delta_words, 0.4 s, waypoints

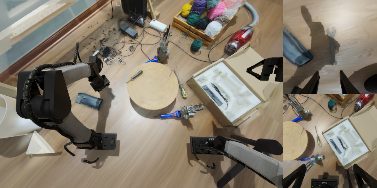R 414 324 187, 1 87 49, 100 0 -1, 93. L -260 663 258, -3 100 0, 78 2 63, 42. Camera 762, -1 95 31, 100 2 0

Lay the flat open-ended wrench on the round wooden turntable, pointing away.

L right 4 down 22 away 6 ccw 4 tipright 1 open 1
